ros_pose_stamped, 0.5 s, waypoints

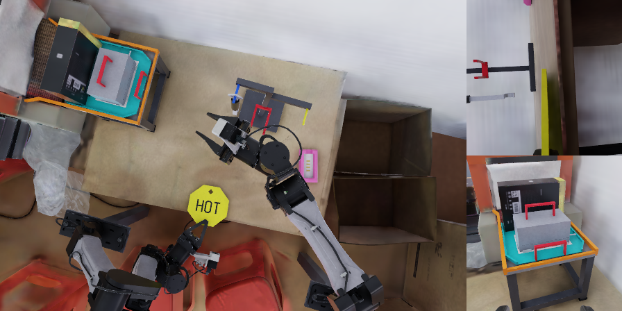R 381 117 302, 26 96 -10, 96 -26 0, 45. L 118 74 15, 90 -41 -12, -11 5 -99, 4. Camera 290 26 1010, 6 2 -100, 28 -96 0
right_pose: {position: {x: 0.3806, y: 0.1173, z: 0.3023}, orientation: {x: -0.590, y: -0.450, z: -0.532, w: 0.407}}
right_gripper: {position: 0.0446}
left_pose: {position: {x: 0.1179, y: 0.0738, z: 0.0146}, orientation: {x: -0.407, y: 0.630, z: -0.557, w: 0.358}}
left_gripper: {position: 0.0038}

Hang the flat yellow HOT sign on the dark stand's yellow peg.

right_pose: {position: {x: 0.3390, y: 0.0694, z: 0.2896}, orientation: {x: -0.638, y: -0.351, z: -0.398, w: 0.558}}
right_gripper: {position: 0.0341}
left_pose: {position: {x: 0.1191, y: 0.0745, z: 0.0486}, orientation: {x: -0.377, y: 0.659, z: -0.540, w: 0.363}}
left_gripper: {position: 0.0000}
